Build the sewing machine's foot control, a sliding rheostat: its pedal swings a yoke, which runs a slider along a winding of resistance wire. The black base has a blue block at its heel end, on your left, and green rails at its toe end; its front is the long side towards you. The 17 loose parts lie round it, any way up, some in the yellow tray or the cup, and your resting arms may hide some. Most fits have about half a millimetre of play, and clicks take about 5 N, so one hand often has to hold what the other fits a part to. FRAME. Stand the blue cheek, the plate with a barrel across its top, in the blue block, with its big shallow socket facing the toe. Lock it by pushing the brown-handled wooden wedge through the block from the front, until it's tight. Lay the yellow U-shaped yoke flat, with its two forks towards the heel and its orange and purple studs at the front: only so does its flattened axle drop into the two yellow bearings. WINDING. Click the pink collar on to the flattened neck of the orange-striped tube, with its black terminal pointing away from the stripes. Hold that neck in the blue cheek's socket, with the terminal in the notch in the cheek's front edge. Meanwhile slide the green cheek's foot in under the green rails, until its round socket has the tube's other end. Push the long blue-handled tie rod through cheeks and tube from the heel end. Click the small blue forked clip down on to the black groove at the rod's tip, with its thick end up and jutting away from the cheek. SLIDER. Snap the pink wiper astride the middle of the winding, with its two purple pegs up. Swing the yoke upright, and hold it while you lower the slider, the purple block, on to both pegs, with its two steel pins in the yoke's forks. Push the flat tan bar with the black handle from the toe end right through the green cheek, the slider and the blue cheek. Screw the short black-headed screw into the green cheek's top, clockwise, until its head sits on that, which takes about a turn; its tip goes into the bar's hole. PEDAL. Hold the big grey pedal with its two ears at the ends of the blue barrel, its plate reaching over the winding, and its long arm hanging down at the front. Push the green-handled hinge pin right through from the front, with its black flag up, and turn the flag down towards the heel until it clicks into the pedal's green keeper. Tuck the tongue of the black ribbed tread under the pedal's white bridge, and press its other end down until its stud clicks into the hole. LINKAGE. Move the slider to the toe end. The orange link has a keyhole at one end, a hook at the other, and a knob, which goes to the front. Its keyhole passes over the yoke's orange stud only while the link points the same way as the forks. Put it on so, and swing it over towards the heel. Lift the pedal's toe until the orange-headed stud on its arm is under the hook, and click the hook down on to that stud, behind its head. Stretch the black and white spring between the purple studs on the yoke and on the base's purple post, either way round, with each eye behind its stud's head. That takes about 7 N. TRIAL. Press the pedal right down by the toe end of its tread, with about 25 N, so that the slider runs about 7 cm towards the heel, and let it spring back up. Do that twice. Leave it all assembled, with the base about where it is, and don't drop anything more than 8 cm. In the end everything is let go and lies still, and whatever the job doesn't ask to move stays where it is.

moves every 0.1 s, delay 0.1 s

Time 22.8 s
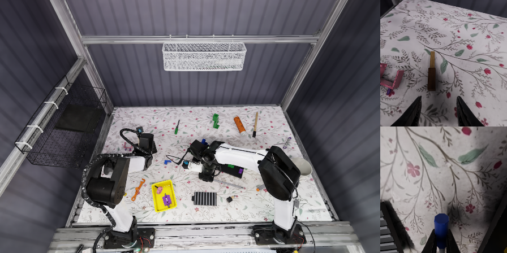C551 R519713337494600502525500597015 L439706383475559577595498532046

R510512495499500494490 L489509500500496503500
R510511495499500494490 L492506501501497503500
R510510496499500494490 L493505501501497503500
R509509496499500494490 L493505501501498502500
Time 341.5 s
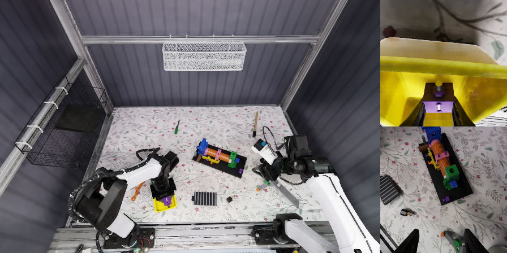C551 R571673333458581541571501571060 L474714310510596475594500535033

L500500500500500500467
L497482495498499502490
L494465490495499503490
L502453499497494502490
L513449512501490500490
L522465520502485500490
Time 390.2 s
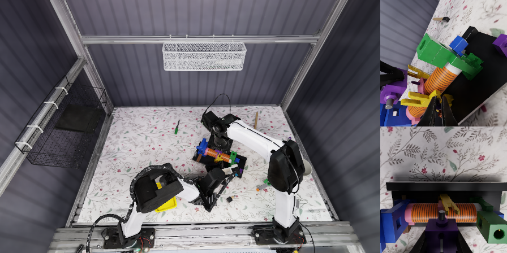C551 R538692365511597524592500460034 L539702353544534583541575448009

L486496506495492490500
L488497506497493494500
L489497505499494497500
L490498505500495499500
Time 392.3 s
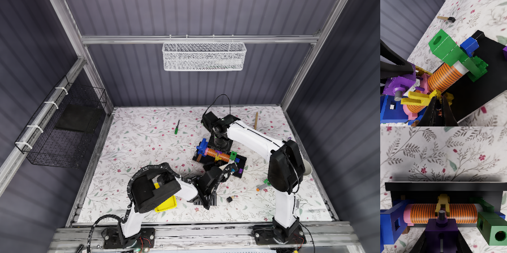C551 R538692365511597524592500460034 L538701353544535583551566445009

L491498504502497502500
R501501500 L491499504502497502500
R500502500 L491499504502497502500
R500503501 L491499504501497502500
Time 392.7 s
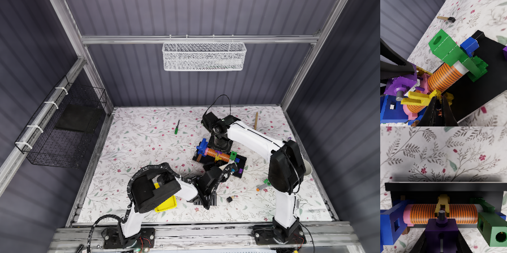C551 R538693365510596524592500460034 L538701353544535583551566445009

R500504501 L492499504502497502500
R500505500 L492498504502497502500
R501506499 L491498504502497502500
R501505499 L492498504502497502500
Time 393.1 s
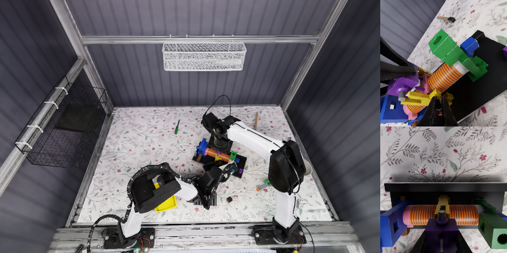C551 R538693365510596525592500460034 L538701353544535583552566445009

R501503500 L492499504502497502500
L492499504502497502500
L491498504502497502500
L491498504502497502500
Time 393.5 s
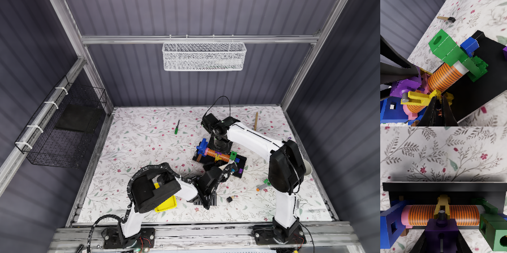C551 R538694365510596525592500460034 L538701353544535583552566445009

L492499504502497502500
L492499504502497502500
L492498504502497502500
L492498504502497502500
L492498504502497502500
L492499504502497502500
L492499504502497502500
L492499504501497502500
R500504501 L492499504502497502500
R500507502 L492499504502497502500
R500510502499500500490 L492499504502497502500
R501511502 L492498504502497502500
R500510501 L492499504502497502500
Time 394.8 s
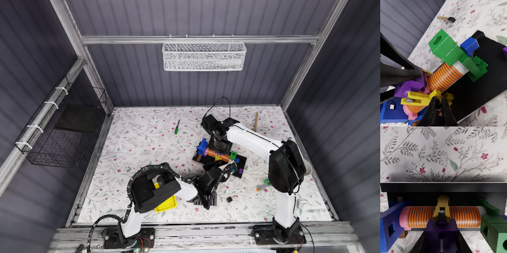C551 R538696365511596525592500460034 L538701353544535583552566445009

R500512500 L492498504502497502500
R500513499497500500490 L492499504502497502500
R500513498497500500490 L492499504502497502500
R500510498497500500490 L492499504502497502500
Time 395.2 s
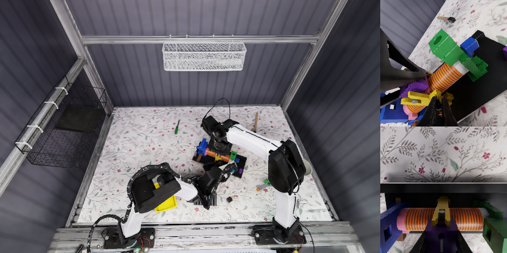C551 R538697365511596526592500460034 L538701353544535583552566445009

R500510498497500500490 L492498504502497502500
R500508499 L492499504502497502500
R500506500 L492499504502497502500
R499505500 L491499504502497502500
R499505500 L492499504502497502500
R499505500 L492499504501497502500
R499505500 L492499504502497502500
R499505500 L492499504502497502500
R499504500 L492499504501497502500
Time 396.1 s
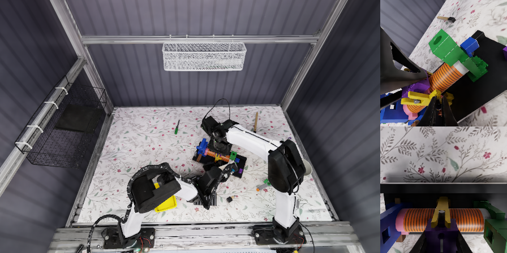C551 R538698365511596525592500460034 L538701353544535583552566445009

R499502501 L492499504501497502500
L491499504502497502500
L492499504502497502500
L492499504502497502500
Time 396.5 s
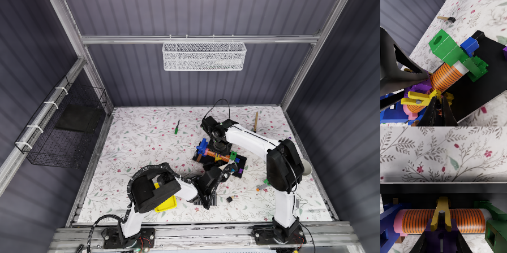C551 R538699365511597524591500460034 L538701353544535583552566445009

L492499504502497502500
L492499504502497502500
L492499504502497502500
R501501498500500499518 L491499504501496502514
R502502495499500498518 L491499504501496502512
R501489490498499498517 L486497494500496502507
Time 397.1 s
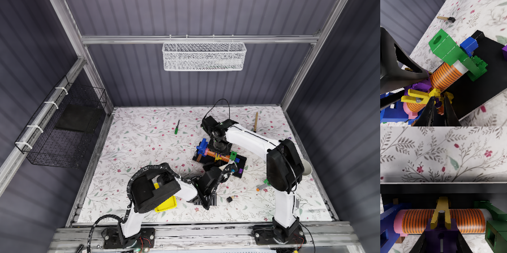C551 R538699365511597523591500459042 L537701353544535583551566445017

R500476485497498497500 L481497485498496501500
R506464493499497498500 L474497477492497499500
R512458502500496500500 L472495476487498495500
R514466502500496500500 L476498486488498495500
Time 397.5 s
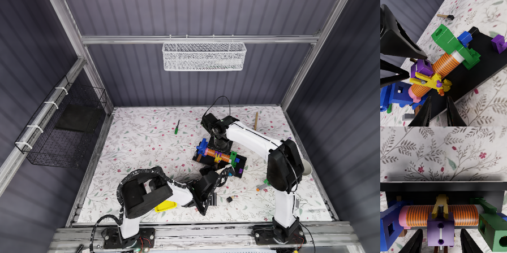C551 R538694365511597523592498460051 L532698346543537582552564444021

R522476509501495501500 L478502488486498495500
R527485515502495501500 L478508489485499496500
R531488521503494502500 L475508486483499496500
R520489515503494503500 L482507491487499497500
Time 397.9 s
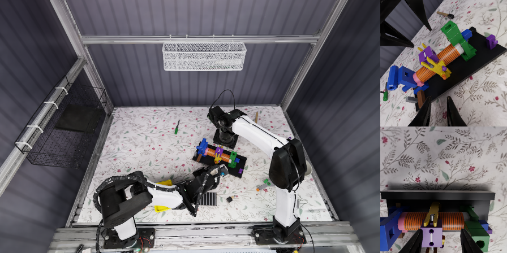C551 R546690370512597522592497462051 L525695341545543578558553438021

R519493515503494503500 L482506492486498497500
R520498515503494503500 L480508491485498497500
R525502519503494502500 L474507488483498497500
R520501514502495502500 L480505492487498497500
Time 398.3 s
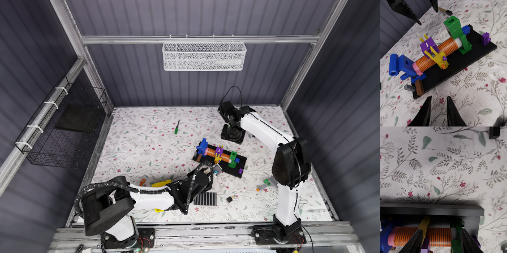C551 R555690377510597523593499464051 L520693337547548574561542433021

R521503515502495501500 L481506491486498497500
R521508515501494501500 L480509489485498498500
R525513518500494501500 L475507487483497498500
R518513513499495501500 L481506491487498498500
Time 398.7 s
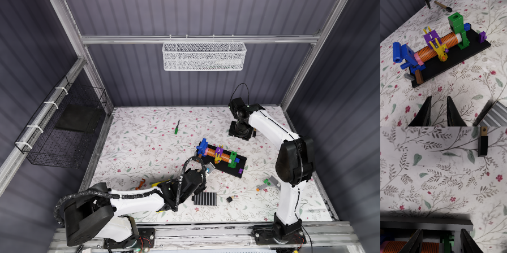C551 R564691383509596525594500465051 L514691334549553569565530430021

R521516514499496501493 L482507491486498498500
R520514516500495501493 L480510489484498499500
R524514520500494501500 L476507487483497498500
R516511516500495501500 L482506489487498499500
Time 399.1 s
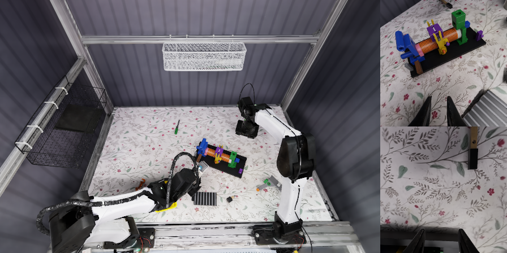C551 R573696387509597523594499466045 L509689331551557564568518429021

R519509519501495501500 L483503492489497498500
R519507521502495501500 L483501494489497498500
R522507524502495502500 L481496496490496496500
R516506519502496502500 L485496498492497497500
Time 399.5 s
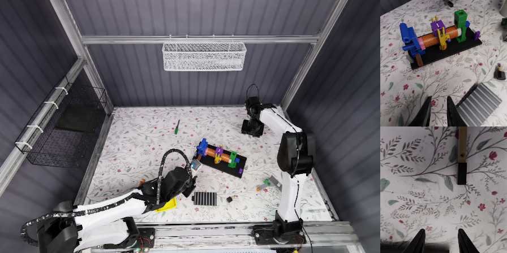C551 R582700393509597521594498467045 L504686328553559561571508430021

R515506516501497501500 L492501498494498499500
R510503514502497501500 L496507499495500502500
R508502515502497501500 L498507501496500502500
R507503512501498501500 L499505502497500502500
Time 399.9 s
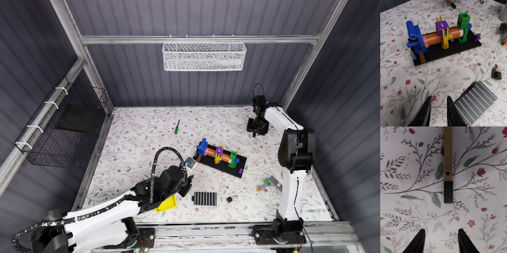C551 R590703397509597521594498467045 L502684328553560560573503432021

R506502510 L499504503
R506502508 L499504503
R503501506 L500503503
R502501505 L501500502
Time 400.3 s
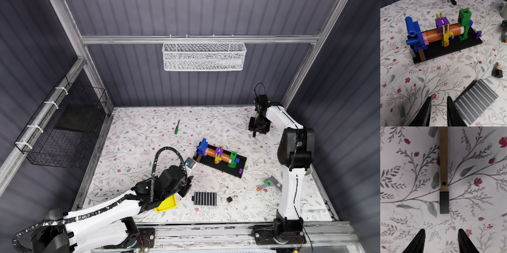C551 R593704401509597522594499467045 L501686328552562559573503432021

R501502505 L502497501
R502502504 L502495502
R500501504 L502495502
R498500502 L501496501
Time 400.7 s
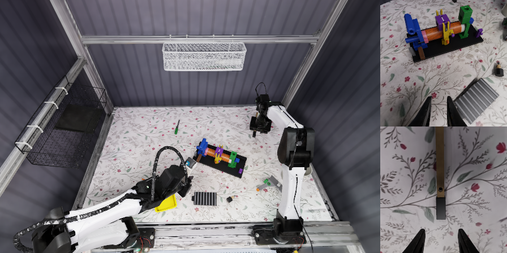C551 R595705402509597522594499467045 L501686328552563558573503432021

R496499501
R495498500
R495498501
R495498501
R495499500
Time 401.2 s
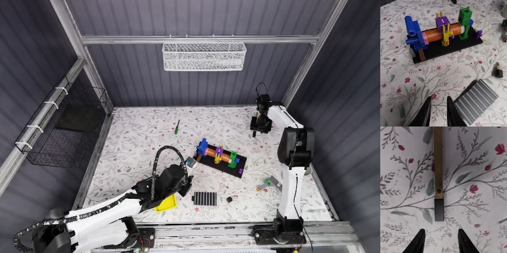C551 R596705402509597522595498467045 L501685328552562558573503432021

R496499500
R498500500
hold
hold
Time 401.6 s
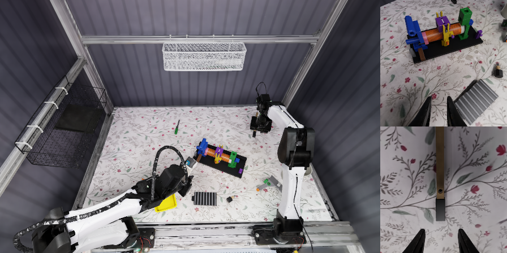C551 R595705403508597522595499468045 L501686328552562558573503432021

R499508504502500501500
R499515508503500501500
R499520510504500500500
R500523509
R500519506
R501516504
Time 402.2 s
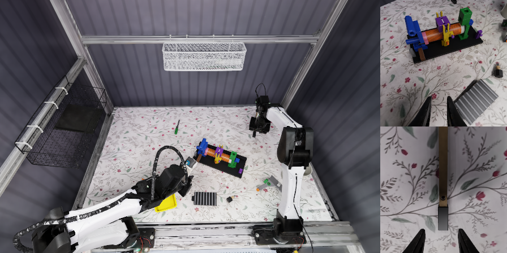C551 R595709405508597525595501468045 L501685328552562558573503432021

R501514501
R502515500499501500500
R501516499
R501516499
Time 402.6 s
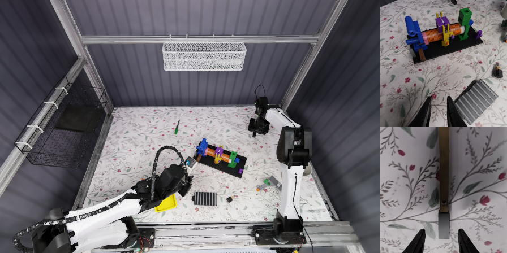C551 R595712406508596525595501468045 L501685328552562558573503432021

R501515499498500500500
R501512499
R501511498
R501507499
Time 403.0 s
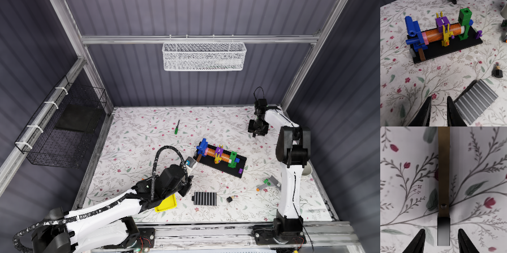C551 R595715405508597524595500468045 L501685328552562558573503432021

R501504500
R500503500
R500503500
R500503500
R500503500
R500503499
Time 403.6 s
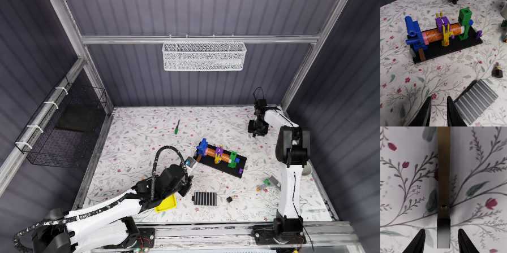C551 R595715405508597524595500468045 L501685328552562558573503432021

R500503499
R500503498
R500502498
R500502499
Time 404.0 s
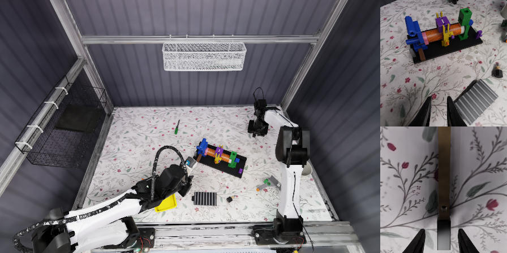C551 R595716405508597524595500468045 L501685328552562558573503432021

hold
hold
hold
hold
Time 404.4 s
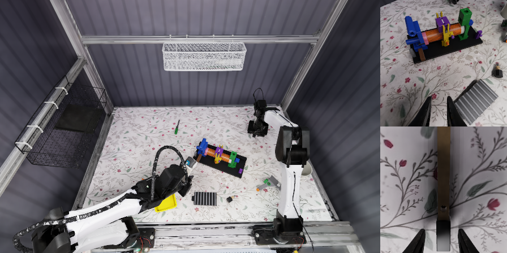C551 R595716405508597523595500468045 L501685328552562558573503432021

hold
R500499500501500500460
R500499500501500500460
R500499500501500500477
R500498500500500500486
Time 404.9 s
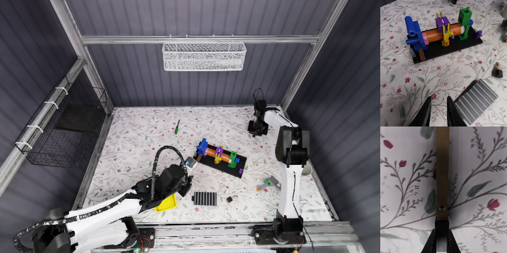C551 R595716405508597523595500468016 L501685328552562558573503432021

R500498500500500500486
R500498500500500500486
R500483494498500500490
R500467489495499500490
R501452486496493500490
R501440486498488499490
R503445479500481499490
